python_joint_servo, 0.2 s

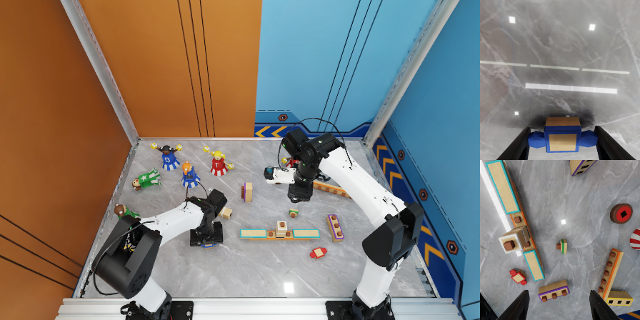R joints 30 106 109 -85 0 -47, 317 -120 197, 11 6 -99, 97 -23 10, 62. L joints -31 91 50 -47 0 -36, 221 174 19, 2 -1 -100, 9 -100 2, 63. Camera -122 63 883, 64 0 -77, 0 -100 0
right.servo_j([0.527, 1.850, 1.903, -1.485, 0.001, -0.821])
right.gripper.move(0.062)
left.servo_j([-0.537, 1.591, 0.872, -0.821, 0.002, -0.632])
left.gripper.move(0.063)

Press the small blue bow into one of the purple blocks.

left.servo_j([-0.538, 1.563, 0.917, -0.940, 0.003, -0.637])
left.gripper.move(0.022)
